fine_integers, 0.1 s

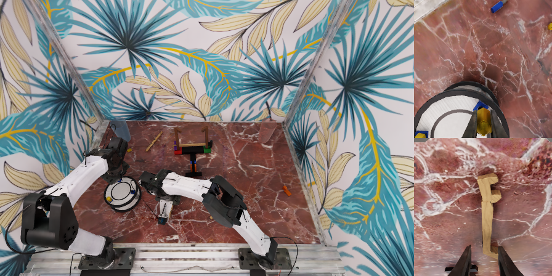R 232 78 41, 19 -6 -98, 18 98 -2, 33. L 305 326 119, 22 29 -93, 83 -55 2, 15. Camera -110 -60 911, 63 -2 -78, 0 -100 2
23245,7834,4057,2600,29302,-568,3336,30488,32614,11905,-25886,-13916,-5025,1466

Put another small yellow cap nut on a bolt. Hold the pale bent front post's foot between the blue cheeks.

23327,8050,4821,2718,29283,-267,3388,30008,32358,11131,-26059,-13993,-4531,0
